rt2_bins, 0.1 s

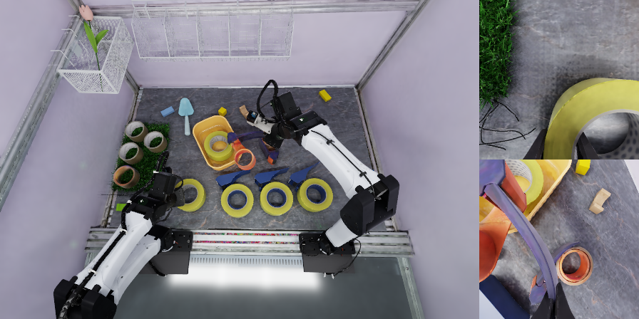R 378 -75 170, 35 34 -87, 88 -43 19, 3. L 174 281 40, 37 5 -93, 15 -99 0, 28. Camera 0 0 851, 38 3 -93, 2 -100 -3

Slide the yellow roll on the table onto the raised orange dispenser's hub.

0 128 128 128 128 128 128 255 126 127 144 128 131 128 255
